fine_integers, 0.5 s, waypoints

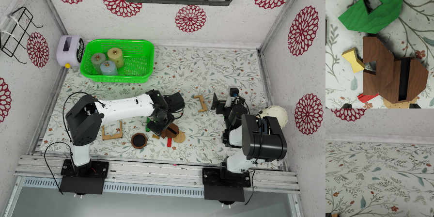R 355 -304 118, 98 6 -18, 7 -100 1, 93. L 186 -23 76, 2 -9 -100, 79 -61 7, 57. Camera -164 -44 912, 48 3 -88, 6 -100 0
35527,-30425,11781,-23809,-877,-19951,9340,18633,-2258,7609,27451,13394,-287,5655

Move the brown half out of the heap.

35528,-30425,11785,-23808,-877,-19953,9340,19522,-1549,4899,26755,12732,-3321,5564
